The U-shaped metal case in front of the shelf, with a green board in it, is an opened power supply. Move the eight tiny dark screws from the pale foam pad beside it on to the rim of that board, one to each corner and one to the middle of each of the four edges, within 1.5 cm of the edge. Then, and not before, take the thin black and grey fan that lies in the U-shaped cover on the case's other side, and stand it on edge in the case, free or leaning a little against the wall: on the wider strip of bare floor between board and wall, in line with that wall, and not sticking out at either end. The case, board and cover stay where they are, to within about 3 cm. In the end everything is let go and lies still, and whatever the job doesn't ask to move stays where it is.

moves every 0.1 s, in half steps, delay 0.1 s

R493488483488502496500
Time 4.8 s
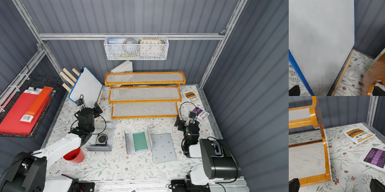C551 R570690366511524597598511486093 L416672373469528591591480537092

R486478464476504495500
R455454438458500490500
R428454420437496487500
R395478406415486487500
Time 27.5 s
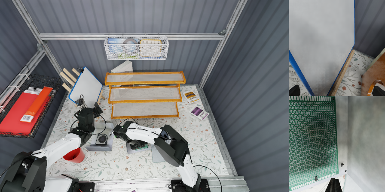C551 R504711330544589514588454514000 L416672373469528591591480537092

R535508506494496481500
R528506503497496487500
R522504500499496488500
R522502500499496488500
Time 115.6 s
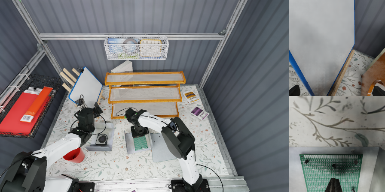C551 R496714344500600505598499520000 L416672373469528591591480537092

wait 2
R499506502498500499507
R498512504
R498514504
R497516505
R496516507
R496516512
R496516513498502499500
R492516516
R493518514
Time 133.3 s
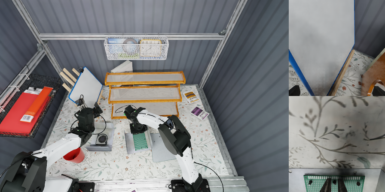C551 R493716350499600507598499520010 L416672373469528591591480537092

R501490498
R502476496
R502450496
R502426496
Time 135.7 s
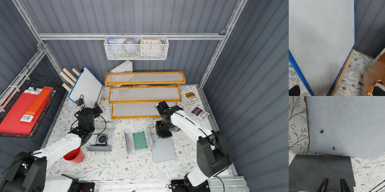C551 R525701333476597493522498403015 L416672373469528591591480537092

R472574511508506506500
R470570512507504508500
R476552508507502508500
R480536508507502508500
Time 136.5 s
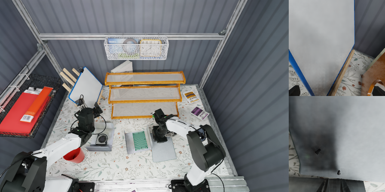C551 R521713336474596497521503402015 L416672373469528591591480537092

R501504489
R502504487
R501502489
R498498495
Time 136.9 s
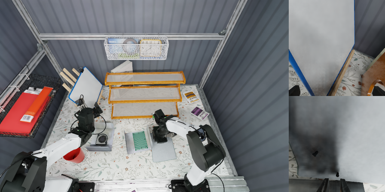C551 R521714335474596496520502402015 L416672373469528591591480537092

R498496499
R497496501
R499496502
R499494502
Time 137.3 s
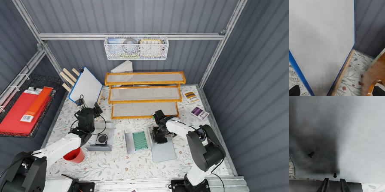C551 R521714334473596496520502402015 L416672373469528591591480537092

R499494502
R499494502
R499496502
R499496502
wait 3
R496502500499498497500
R491508500497496496500
R493510501
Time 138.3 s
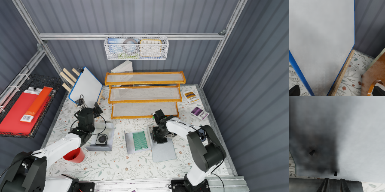C551 R520714334473596496521502402015 L416672373469528591591480537092

R495514502495498497500
R499520502493500496500
R502522501491500496500
R501522503494500495500
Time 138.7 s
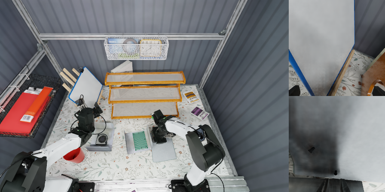C551 R520715334473596495522501402015 L416672373469528591591480537092

R501520503494500495500
R501516503496500496500
R501514503495500497500
R501512503
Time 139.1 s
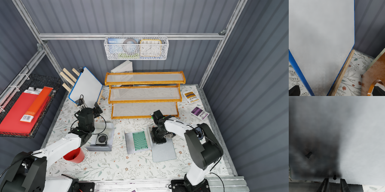C551 R520715334474596494522500402015 L416672373469528591591480537092

R501512503
R501512503
R502510501
R503506499
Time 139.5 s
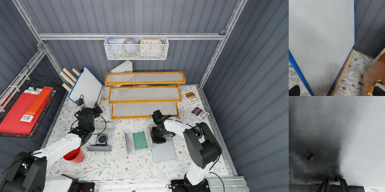C551 R519716335474596493522498402015 L416672373469528591591480537092

R503506499
R501506498
R501506498
R501506498
R501506498498500499495
R501506498500500500495
R501506498500500500495
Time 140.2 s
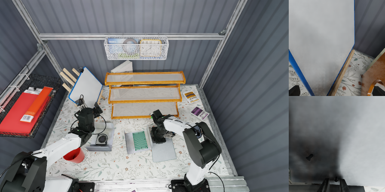C551 R519716335474596492522498402012 L416672373469528591591480537092

R501506498500500500495
R502506496498500499495
R502506496498500499495
R504504497499500497495
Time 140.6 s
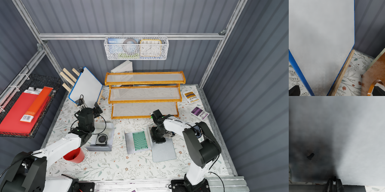C551 R519716335474596492522498402003 L416672373469528591591480537092

R504504497
R504504497
R504506497
R509494500502498496507
R515484501
R517456502508476493500
R517428502515456487500
R516390504522432486500
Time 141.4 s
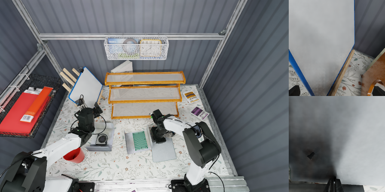C551 R520714335477597491529498404003 L416672373469528591591480537092

R516364504527416486500
R510360494528406485500
R509370482524402483500
R500392473523400480500
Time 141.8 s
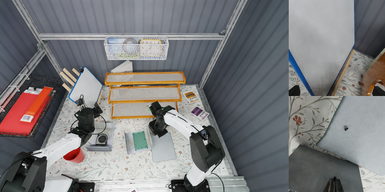C551 R518695339483598498564510424003 L416672373469528591591480537092

R494406472521402479500
R478426471524402483500
R468438475526402484500
R455464478527402486500
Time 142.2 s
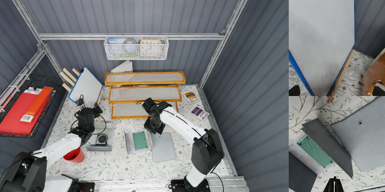C551 R512685336490599501593510464003 L416672373469528591591480537092

R445478484527404486500
R436510493524416492500
R427536499521428495500
R428576511515454501500
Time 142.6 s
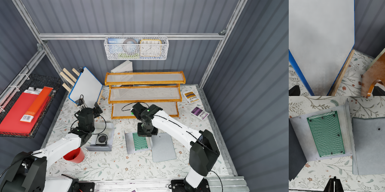C551 R502687331494600505600506508003 L416672373469528591591480537092

R429606518512474504500
R442610523509488504500
R446596527512494508500
R455560527513496511500
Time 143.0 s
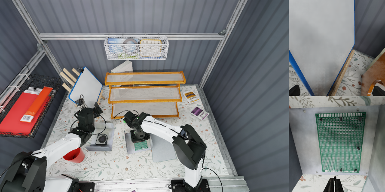C551 R494707332496600503598504518003 L416672373469528591591480537092

R463536526514498512500
R471522522512498508500
R479520514510498507500
R487512509507498504500
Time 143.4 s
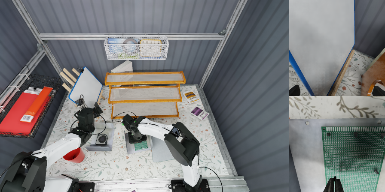C551 R490713334492599506598507519003 L416672373469528591591480537092

R493504505507498504500
R493496505505498503500
R496494504506498501500
R496492503
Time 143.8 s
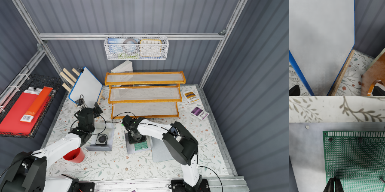C551 R490714335492599507598507519003 L416672373469528591591480537092

R496492503
R496492503
R498494504
R499494502
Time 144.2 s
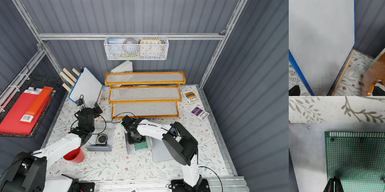C551 R489714335492599508598506520003 L416672373469528591591480537092

R499494502
R500494500
R500494500
R500494500
R500494500
R499494502
R499494502
R497494501
R497494501
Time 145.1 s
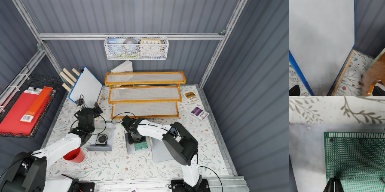C551 R489714335492599509598506520003 L416672373469528591591480537092

R499496502
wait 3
R496502498
R494502495
R494506495498498499500
R495508497
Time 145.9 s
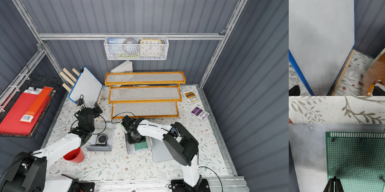C551 R489714334492599509598506521003 L416672373469528591591480537092

R496512498
R497514501
R497514501
R498514499
R499514497496500498514
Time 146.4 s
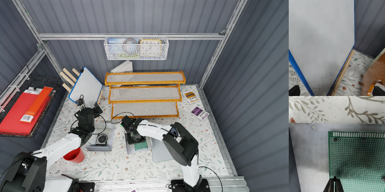C551 R488714335491599510598507521003 L416672373469528591591480537092

R499514497496500498506
R499514497
R499514497
R499512497
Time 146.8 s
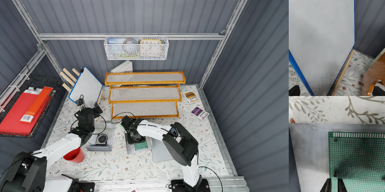C551 R489714334492599509598506521009 L416672373469528591591480537092

R498508499
hold
R499486497
R499472497
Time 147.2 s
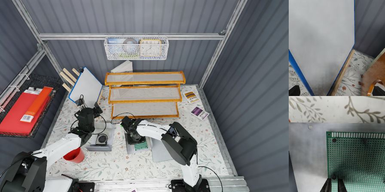C551 R489715334492599508598506521009 L416672373469528591591480537092

R515440496
R532410494
R559374494500498500500
R573344496
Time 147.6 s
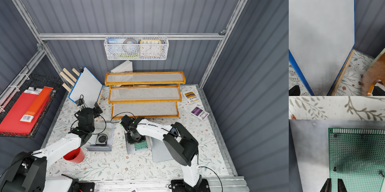C551 R490708333492599507597506522009 L416672373469528591591480537092

R606356510500498500500
R633384515497496496500
R658440518492496489506
R666476522491494487506
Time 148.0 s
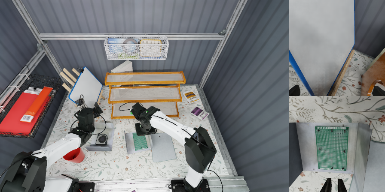C551 R507689340491599510598507519011 L416672373469528591591480537092

R644532516491494487506
R621572508491492487500
R572594500494492490500
R527598504501492494500
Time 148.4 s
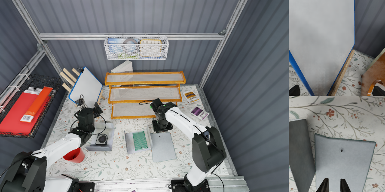C551 R529698342498600502599502517016 L416672373469528591591480537092

R502586510504494497500
R499574511
R498548513507498499500
R499534511506498501500
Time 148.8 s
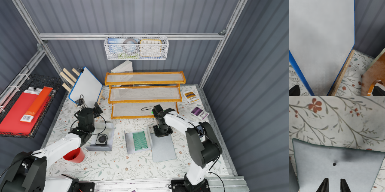C551 R529711342499600500598501519016 L416672373469528591591480537092

R501520507
R504512502
R506506496
R508504493
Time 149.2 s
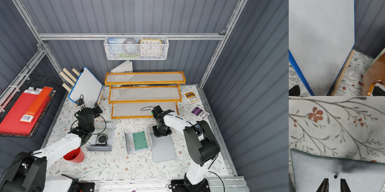C551 R528713344498600503598502520016 L416672373469528591591480537092

R509504491
R509504491
R508502493
R506500496
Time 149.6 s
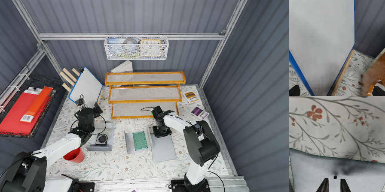C551 R529714343498600502598501520016 L416672373469528591591480537092

R504498497
R503498499
hold
R502496501
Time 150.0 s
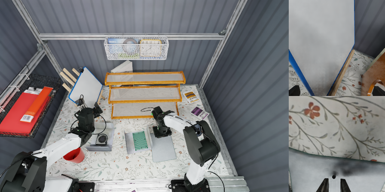C551 R529714343499600502598501520016 L416672373469528591591480537092

R500496500
hold
R499496502
R499496502
R499496502
R499496502
R499496502
R499496502
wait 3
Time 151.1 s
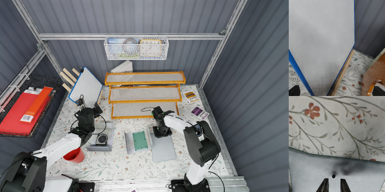C551 R529714343499600502598501520016 L416672373469528591591480537092

hold
R497504501
R496508500498500499500
R497512501496500498500
R498516499495500497500
R498518499493500496500
R497520501493500496500
R497522501493500496500
R496522503493500496500
R496518504
R496514504
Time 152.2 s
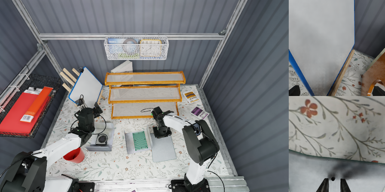C551 R529716343500600500598500520016 L416672373469528591591480537092

R496512503
R496512503
R496512503
R497510501
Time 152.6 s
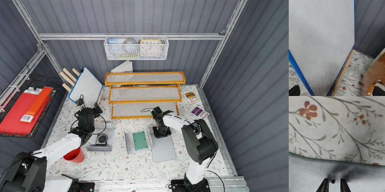C551 R529716343500600500598500520016 L416672373469528591591480537092

R498506499
R498506499
R498506499
R499506497
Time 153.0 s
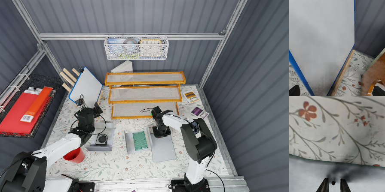C551 R529716343501600499598499520016 L416672373469528591591480537092

R499506497
R499506497
R499506497500500500495
R499506497500500500495
R499506497500500500495
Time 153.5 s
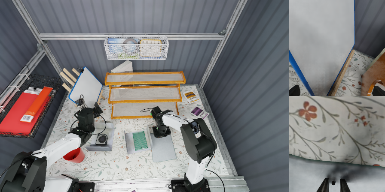C551 R529716343501600499598499520012 L416672373469528591591480537092

R499506497500500500495
R499506497500500500495
R500506496500500500495
R502506496500500500495
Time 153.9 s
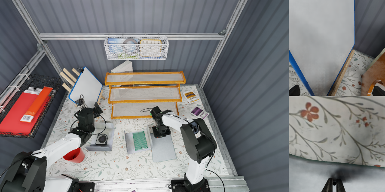C551 R529716343501600499598499521004 L416672373469528591591480537092

R502506496498500499495
R502506496
R502506496
R502506496
R502494496497502501507
R502482496
R486446488501502503500
R470412483502502505500
R453364472505504509500
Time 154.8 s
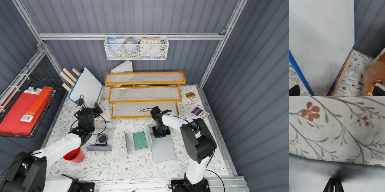C551 R527715342502600498598499521004 L416672373469528591591480537092

R444328468510506512500
R433328447512508512500
R426346423510510512500
R420418400506510510500
